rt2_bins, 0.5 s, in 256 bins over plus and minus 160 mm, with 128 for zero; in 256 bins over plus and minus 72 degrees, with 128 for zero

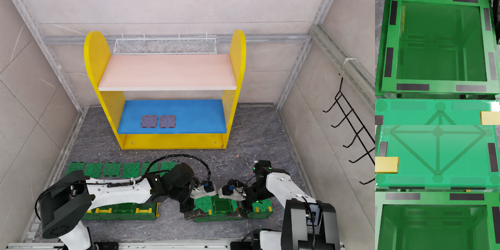R 158 -197 80, -3 73 -68, 100 4 1, 93. L 154 -105 100, -3 -71 -70, -100 -4 9, 93. Camera -123 -52 888, 64 0 -77, -1 -100 -1

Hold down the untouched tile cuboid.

0 128 128 128 128 128 128 0 128 128 128 128 128 128 0
